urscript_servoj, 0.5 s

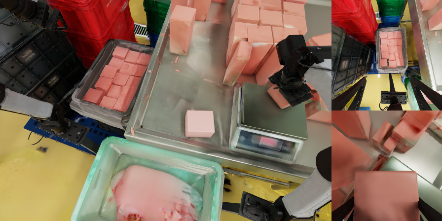R joints 23 111 104 -74 28 67, 399 -356 140, 30 -37 -88, -72 -69 4, 84. L joints 14 76 98 -84 6 11, 270 490 278, 48 2 -88, 2 -100 -1, 95. Camera -81 -73 705, 40 16 -90, 37 -93 0
servoj([0.4054, 1.9427, 1.8190, -1.2984, 0.4830, 1.1634]) # right
rq_move(29) # right
servoj([0.2416, 1.3190, 1.7092, -1.4649, 0.0966, 0.1926]) # left
rq_move(0) # left

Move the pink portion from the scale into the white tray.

servoj([0.4043, 1.9369, 1.9085, -1.3584, 0.4873, 1.1613]) # right
rq_move(40) # right
